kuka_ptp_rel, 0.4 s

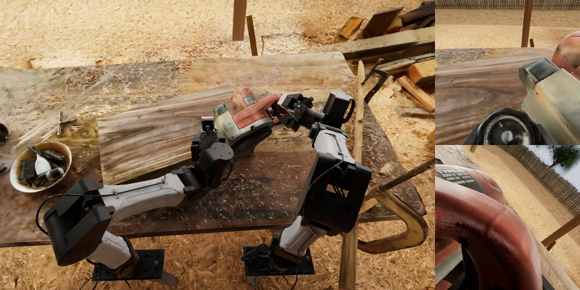R joints -24 95 61 5 -64 -60, 438 -260 225, 72 66 -21, 65 -54 54, 58. L joints -56 89 51 15 -55 -19, 341 -26 210, 97 3 -22, 2 -100 -2, 50. Camera -101 -49 826, 54 -1 -84, -3 -100 -1

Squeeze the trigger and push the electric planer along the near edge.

R: PTP_REL {A1 1.50, A2 -1.77, A3 -2.17, A4 1.81, A5 1.36, A6 1.59}
R: GRIP(53.4)
L: PTP_REL {A1 0.54, A2 -2.24, A3 -1.89, A4 -0.20, A5 0.04, A6 0.06}
L: GRIP(7.7)
